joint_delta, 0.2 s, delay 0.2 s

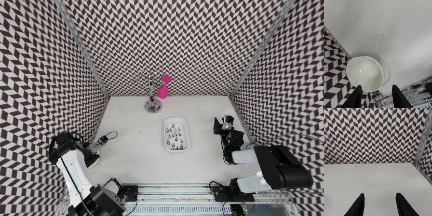R joints 2 90 15 72 3 0, 383 -302 151, 100 -2 -6, -2 -100 1, 47. L joints 47 61 52 -64 8 86, 162 441 141, 27 10 -96, -62 -75 -25, 45. Camera -43 66 797, 63 1 -78, 0 -100 -1

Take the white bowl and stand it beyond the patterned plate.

R500501500502500500499 L620519375637535556501
